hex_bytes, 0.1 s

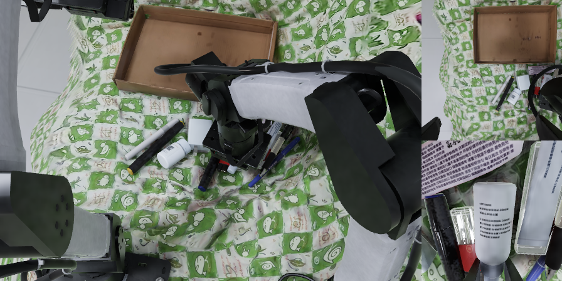R 50 687 355, 7 99 10, 89 -2 -45, 22. L -152 385 424, 10 89 45, 98 -2 -20, 92. Camera 713, 0 87 50, 100 0 0

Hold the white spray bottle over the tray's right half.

82B7F67127F87F380AD46800800800800800800000
